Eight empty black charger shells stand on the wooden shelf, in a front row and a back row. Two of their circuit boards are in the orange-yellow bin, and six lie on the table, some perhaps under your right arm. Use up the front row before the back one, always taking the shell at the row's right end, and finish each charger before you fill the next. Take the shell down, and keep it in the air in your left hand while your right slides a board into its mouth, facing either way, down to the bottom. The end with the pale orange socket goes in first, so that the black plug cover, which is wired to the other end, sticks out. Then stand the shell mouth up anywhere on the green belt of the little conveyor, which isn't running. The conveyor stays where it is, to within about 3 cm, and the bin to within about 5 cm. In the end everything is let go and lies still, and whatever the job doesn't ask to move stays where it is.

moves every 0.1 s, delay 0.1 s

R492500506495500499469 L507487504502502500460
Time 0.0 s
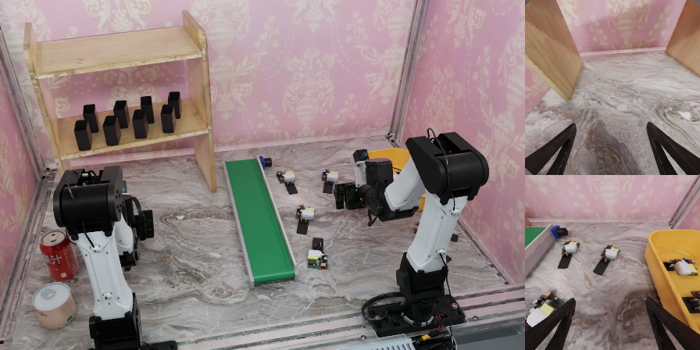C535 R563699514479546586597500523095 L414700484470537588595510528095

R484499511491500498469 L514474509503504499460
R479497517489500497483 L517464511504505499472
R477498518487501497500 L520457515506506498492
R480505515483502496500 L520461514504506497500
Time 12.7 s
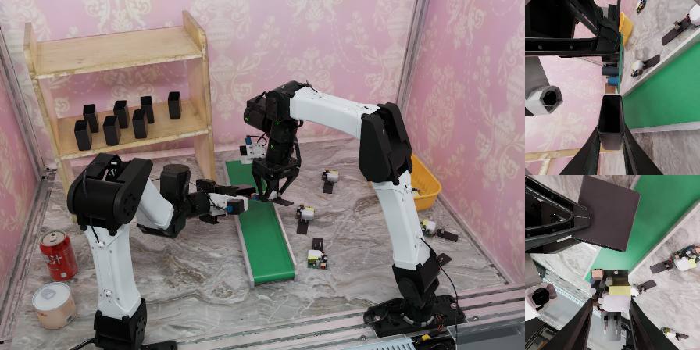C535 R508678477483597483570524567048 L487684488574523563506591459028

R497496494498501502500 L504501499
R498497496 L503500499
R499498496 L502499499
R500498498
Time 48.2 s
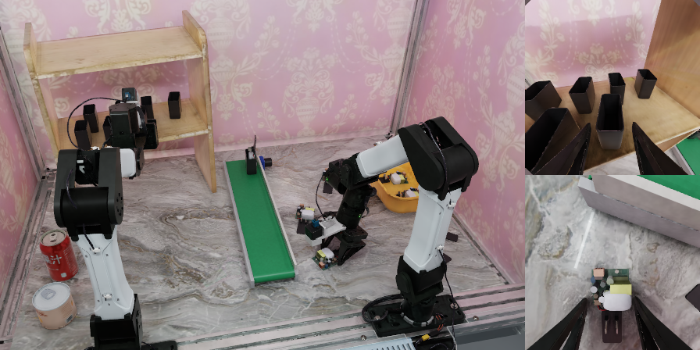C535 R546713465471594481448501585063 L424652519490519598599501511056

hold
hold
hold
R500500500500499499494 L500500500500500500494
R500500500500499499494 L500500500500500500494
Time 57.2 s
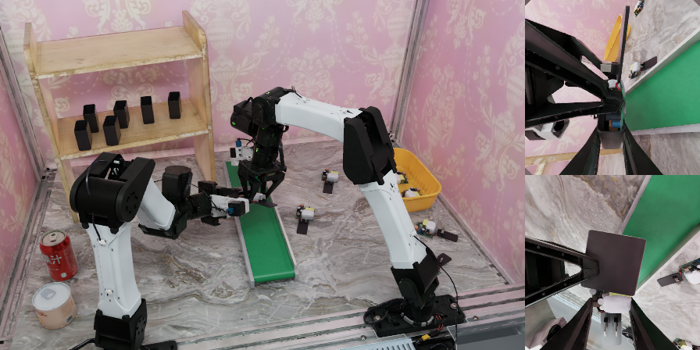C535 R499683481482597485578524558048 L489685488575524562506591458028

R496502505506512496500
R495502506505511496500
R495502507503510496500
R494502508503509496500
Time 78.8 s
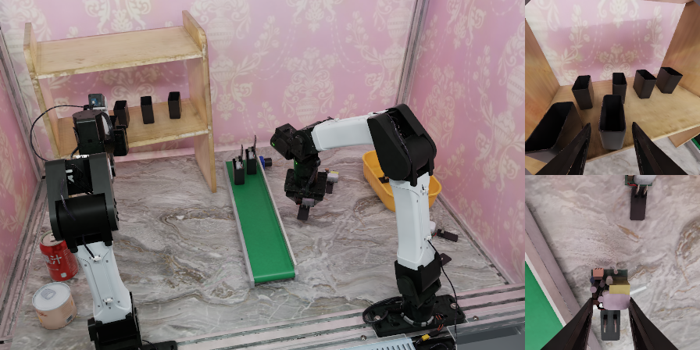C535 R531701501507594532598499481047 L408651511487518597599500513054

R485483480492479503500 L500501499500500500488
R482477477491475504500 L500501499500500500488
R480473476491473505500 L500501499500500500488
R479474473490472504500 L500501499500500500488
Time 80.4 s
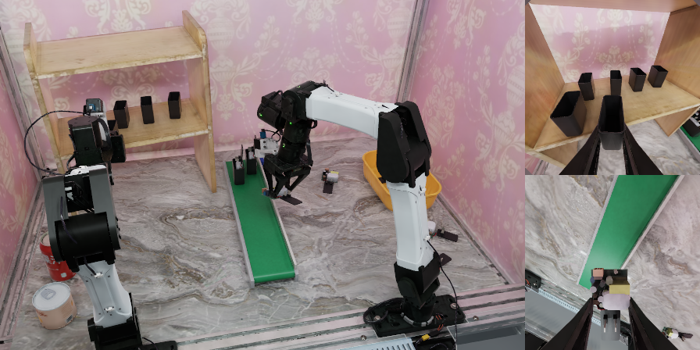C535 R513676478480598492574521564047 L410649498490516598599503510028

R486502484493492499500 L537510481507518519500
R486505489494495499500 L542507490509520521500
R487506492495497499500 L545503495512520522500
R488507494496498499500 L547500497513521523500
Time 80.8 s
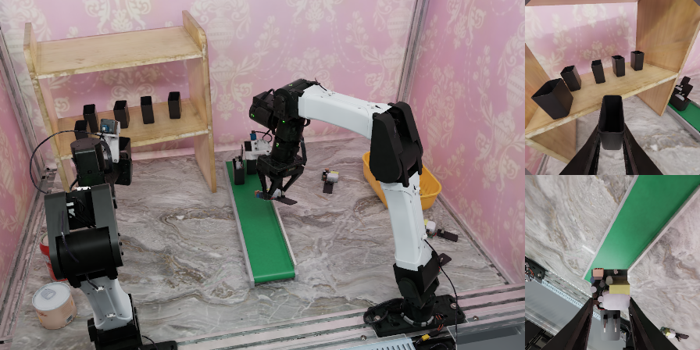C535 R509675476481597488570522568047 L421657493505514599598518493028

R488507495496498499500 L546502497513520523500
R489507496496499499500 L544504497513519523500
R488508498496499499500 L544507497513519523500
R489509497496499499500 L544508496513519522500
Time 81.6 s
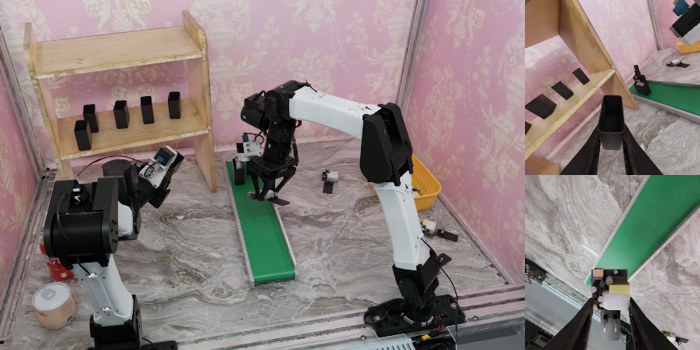C535 R506676477481597488569522568047 L449667491540507592575556463028

R495505494496500499500 L543513494512519521500
R495505494496500499500 L544514494512518521500
R496505495497499499500 L544515494511518521500
R498503496 L543515494511518521500
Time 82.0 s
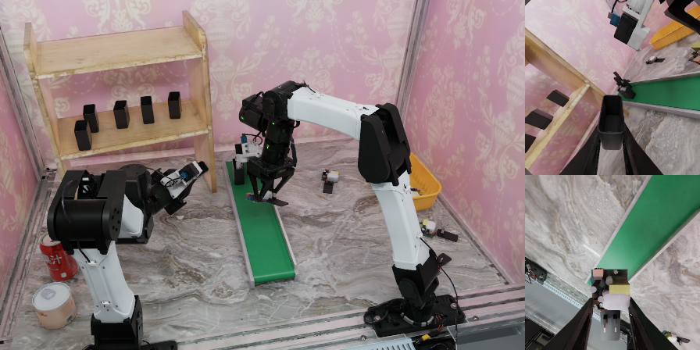C535 R504678476482597485569523568047 L463673490555510583554571456028

L540514496511518520500
L539512498511518519500
L535510499510516517500
L531510498509514516500
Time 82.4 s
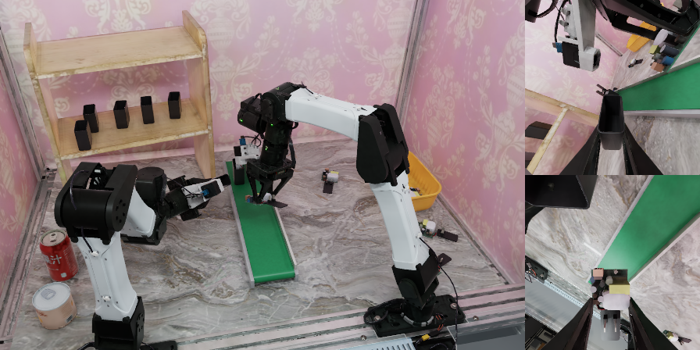C535 R504678476482597484569524568047 L475678488567515573532583454028

L525510498507512513500
L522510499505510512500
L518509499504509510500
L517508499503508508500
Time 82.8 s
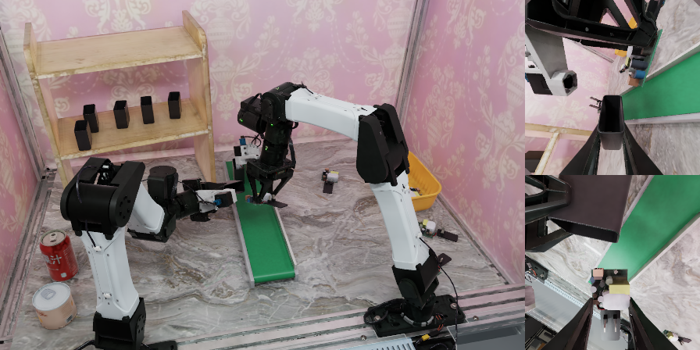C535 R504678476482597484569524568047 L482681488572519567518588457028

L514507499502507507500
L513507500502506506500
L509504500501505504500
L509504500501504504500
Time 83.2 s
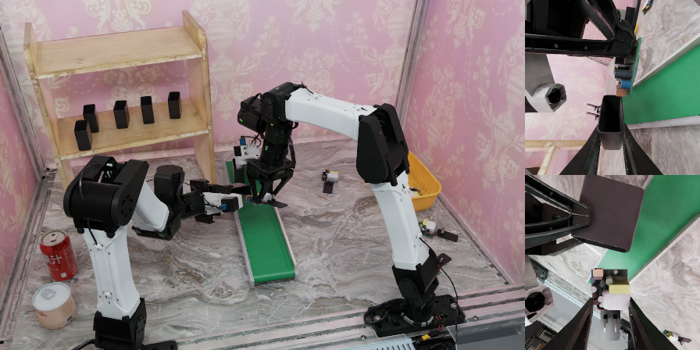C535 R504678476482597484569524568047 L485682488574521564511590458028

L510504500501504504500
L512504500501504503500
L511505501500503503500
L507504502
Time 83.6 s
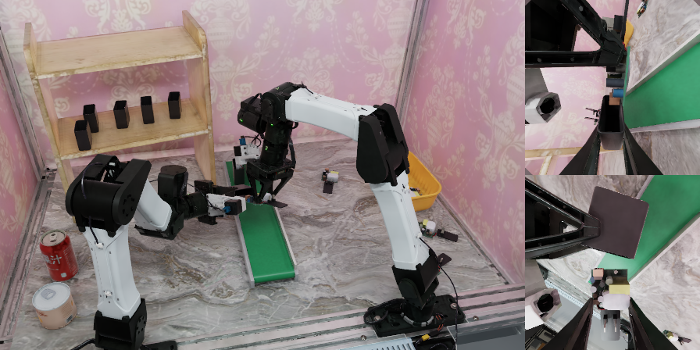C535 R504678476482597484569524568047 L488684487575523562507591458028

L504502503
L502501503
L502501503
L502501503
L502501503
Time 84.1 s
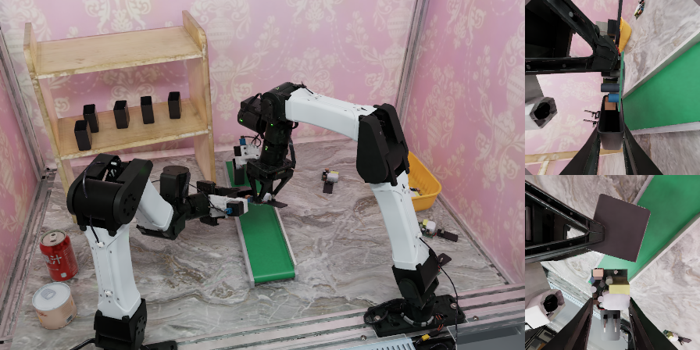C535 R504678476482597484569524568047 L488684487576523561506591458028

L502501503
L501501502
hold
hold
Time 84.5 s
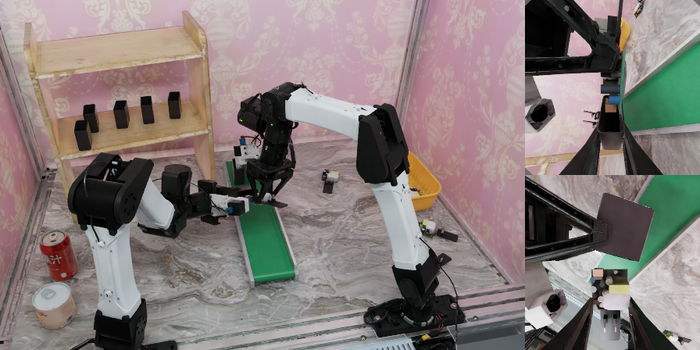C535 R504678476482597484569524568047 L489684487575524561505591458028

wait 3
R498501502
R496502504499501499500
R494503506
R494504506498500498500
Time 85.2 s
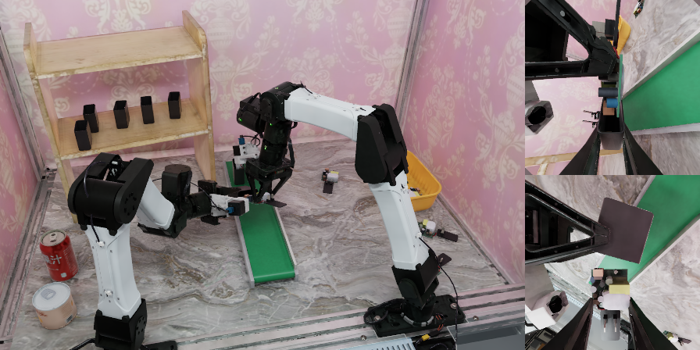C535 R503678477482597485569524568047 L489684487575524561505591458028

R498503502498500498500
R499503502
R500503503
R499503504
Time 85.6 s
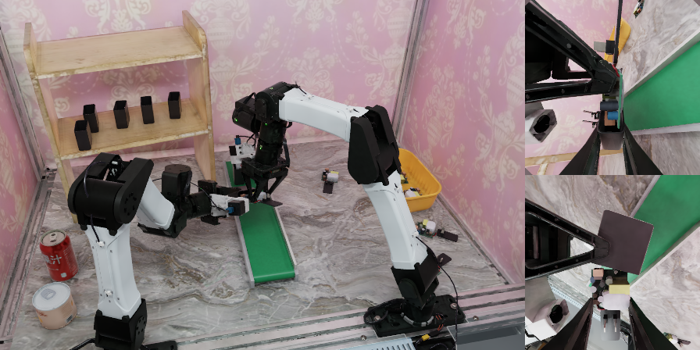C535 R501679478483597484569524568047 L489684487575524561505591458028

R501504505
R505504505
R507503505
R508503505
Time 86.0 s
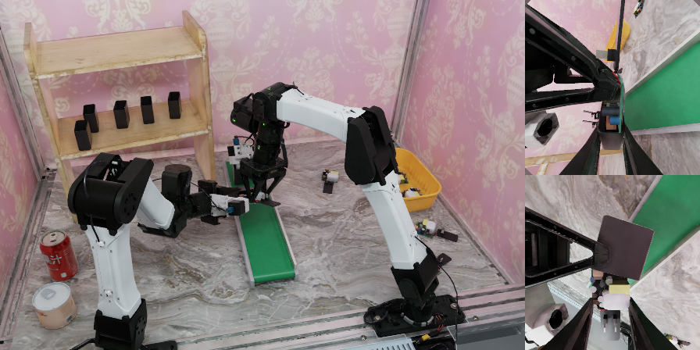C535 R500679479483597484569524568047 L489684487575524561505591458028

R506504507
R503505507
R501505506
R499506506499501499500
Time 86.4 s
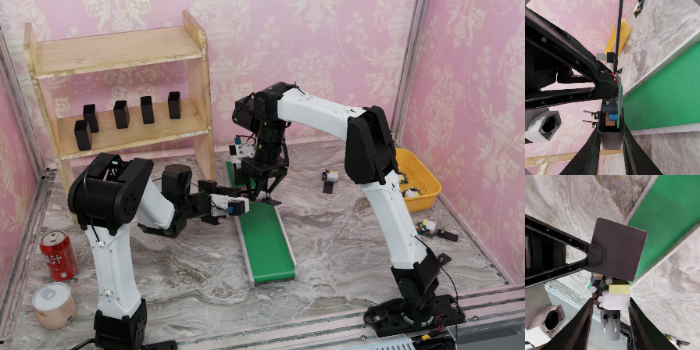C535 R501681481483597484570524568047 L489684487575524561505591458028

R498505505500503498500
R499504505500503498500
R498504504502507498500
R498505504503510497500
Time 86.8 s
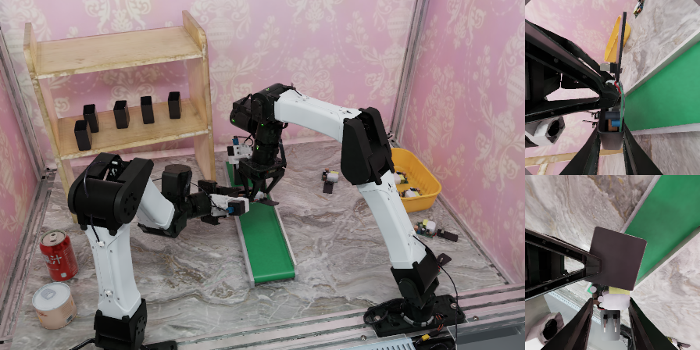C535 R499681482483597484571523566047 L489684487575524561505591458028

R498505503503510496500
R497506502504512496500
R496506503504514496500
R496505503504512497500
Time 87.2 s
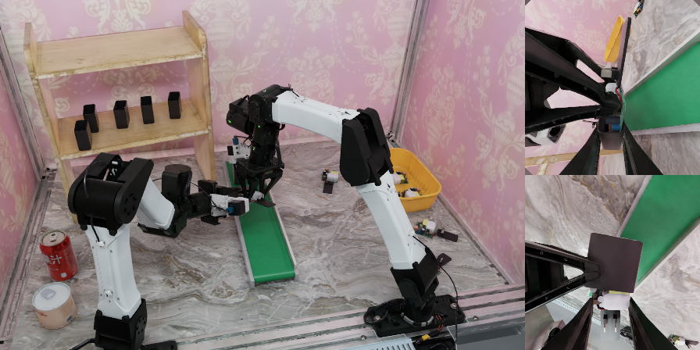C535 R498682482485598489578519560047 L489684487575524561505591458028

R496504504503511497500
R495505505502510497500
R494505506501510497500
R495504505501507497500
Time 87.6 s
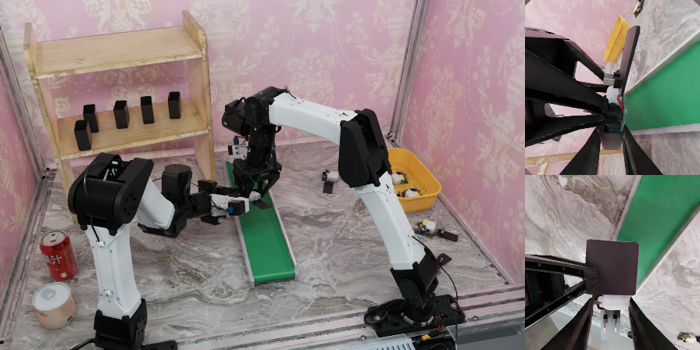C535 R496683483486599493584515552047 L489684488575524561505591458028

R497503502500504498500
hold
hold
hold
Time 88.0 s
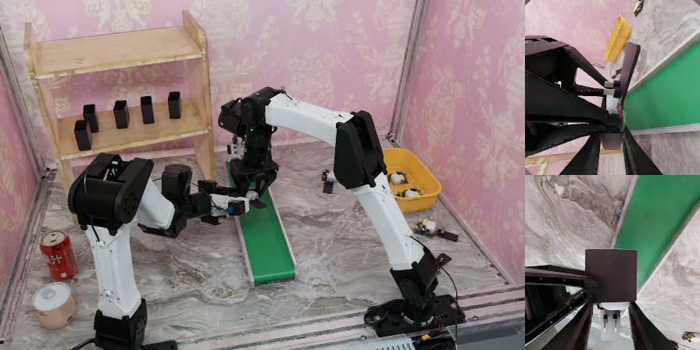C535 R495683483487599494585515550047 L489684488575524561505591458028

R500501500500501499514
R500501500500501499508
hold
R500502500
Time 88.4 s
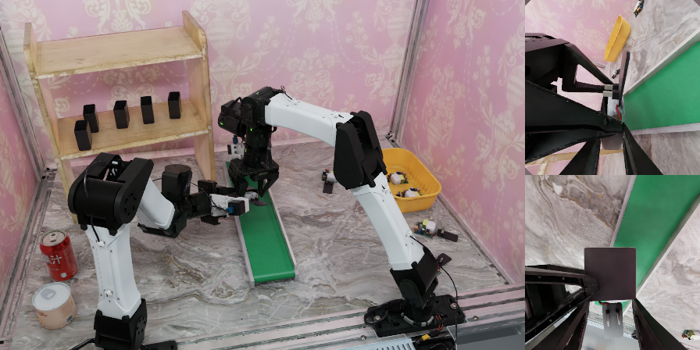C535 R495683483488599494586514550055 L489684488575524562505591458028

R500502501
R500502501
R500502501
R502501499501501501500
R503499497502501502500
R504498496502501503500
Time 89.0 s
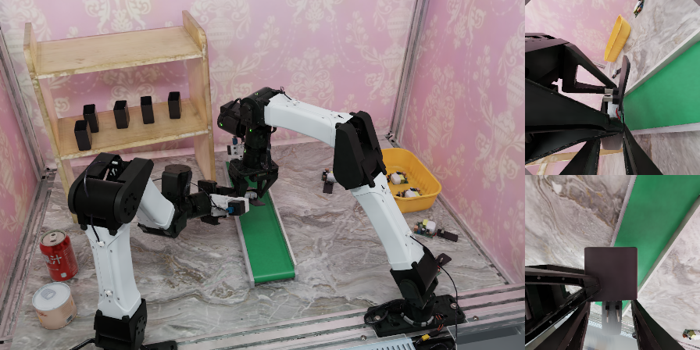C535 R497686482490599492587512548055 L488685488575525561505590458028

R502489497505501506500
R500481498506501509500
R501478497507501509500
R502479497506502508500
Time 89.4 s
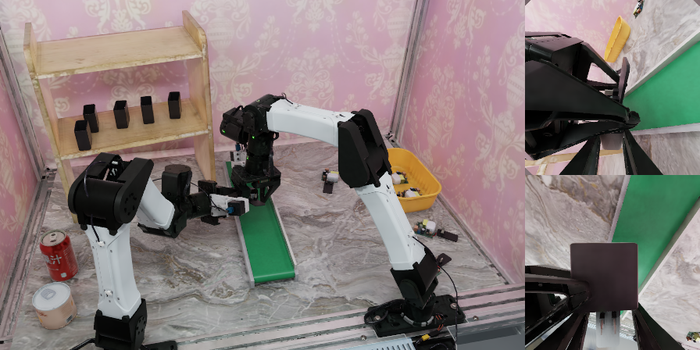C535 R497686481487599494587514548055 L489684487576524561505591458028

R503482496506502507500
R501484497505501506500
R501486499504500505500
R500486500503500504500
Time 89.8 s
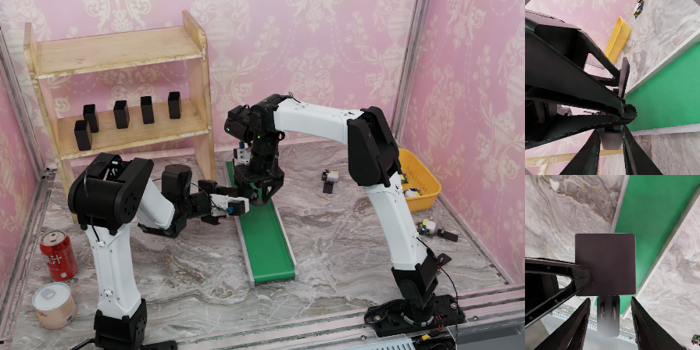C535 R498684480484599497587516547055 L489684487576524561505591458028

R502487500503500503500
R502487499503500503500
R502487499503500503500
R502488499502500502500
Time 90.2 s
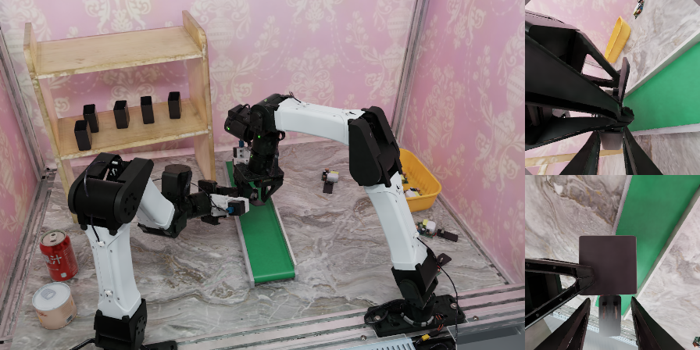C535 R498683480482598498587517547055 L489684487576524561505591458028

R502492500
R501498500
hold
hold
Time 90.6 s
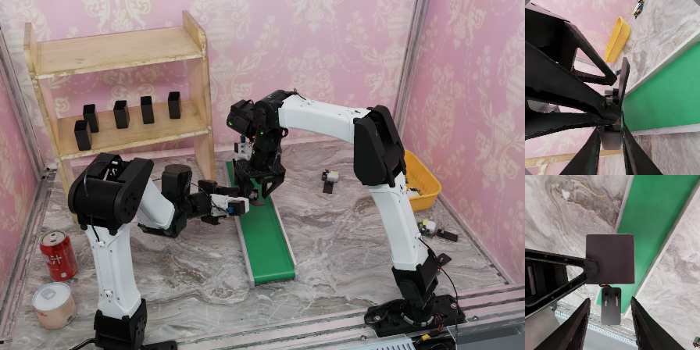C535 R498681480480598499586518547055 L489684487576524561505591458028

R501501500500500500494
R501501500500500500494
R501501500500500500488
R501501500500500500488
R501500500500500500488
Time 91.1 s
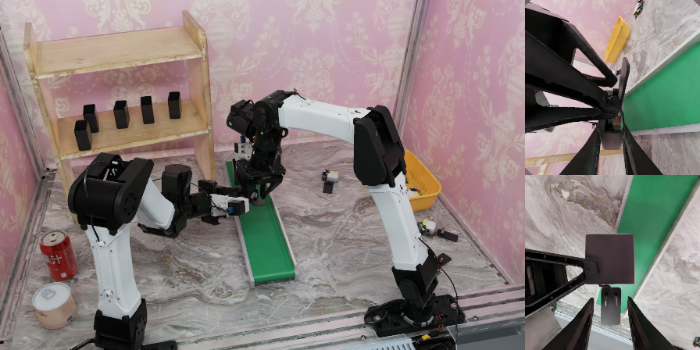C535 R498681480481598499586517547040 L489684487576524561505591458028

R500500500500500500491
R500499500500500500495
hold
hold
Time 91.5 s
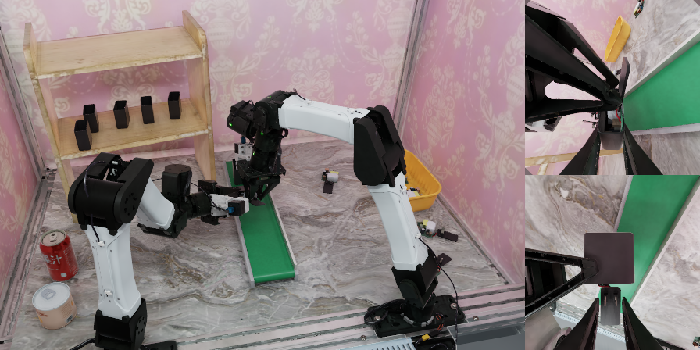C535 R498681480481598499586517547031 L489684488575524561505591458028

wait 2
R497502505505501502500
R494505510509502505500
R490507514513503507500
R485507518515503509500
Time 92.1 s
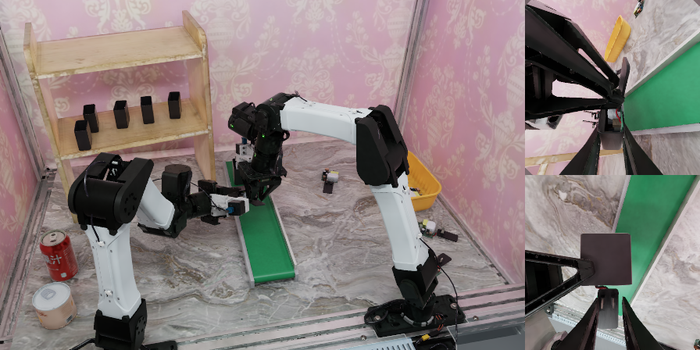C535 R499683481480598504587516547031 L489684488575524561505591458028

R485503516512502508500
R487500513508502506500
R493483512506502504500
R500469511504503502500
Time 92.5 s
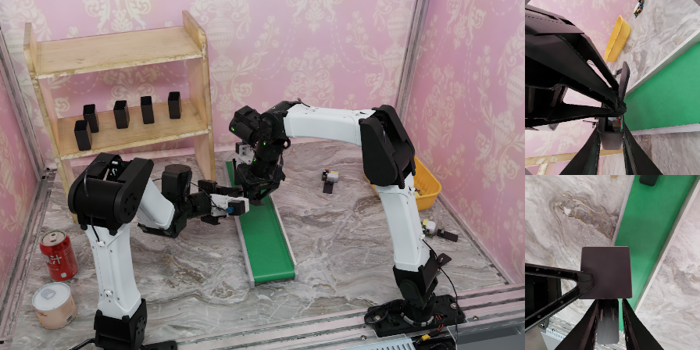C535 R497684484475596512587516547031 L489684488575524561505591458028

R503461510503503502500
R513471517503506501500
R526491522501510498500
R535507529500513495500 L502500506498495494500
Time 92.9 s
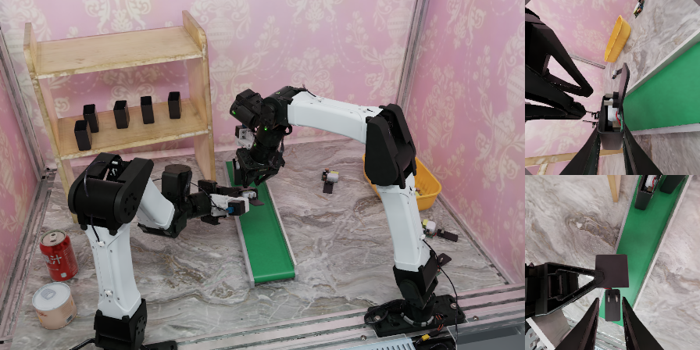C535 R498674487473595517588517545031 L489684488575524561505591458028

R535514532500513495500 L504500512495489489500
R534517531501513495500 L505500517493485484500
R531517530502512496500 L503502521492481482500
R529515532503512497500 L501500523492479480500
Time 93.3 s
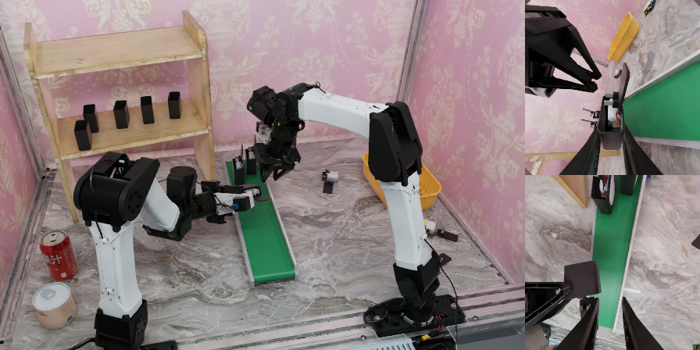C535 R510679497481596519594512532031 L491685490571520567519587454028

R528514534504513498500 L500497525493478479500
R528513536504513499500 L500494526493478479500
R529515536504513498500 L499491528494477479500
R529516536503513498500 L499489528495477478500
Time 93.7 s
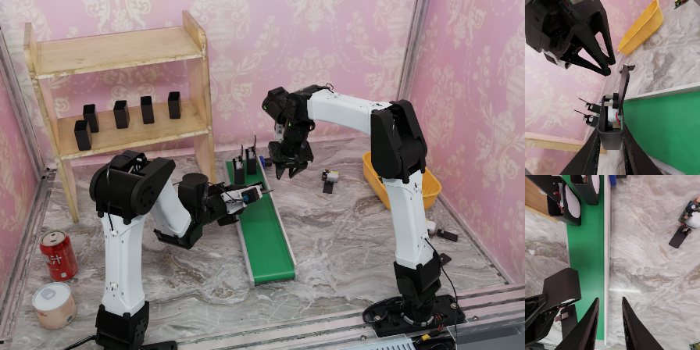C535 R519682506486596524598509520031 L494686496561516578542577452028

R529519535503512497500 L498492527494477478500
R529523535502512496500 L497495526493477478500
R529528535501513496500 L496497526493476479500
R529531535500513495500 L496496526493476479500
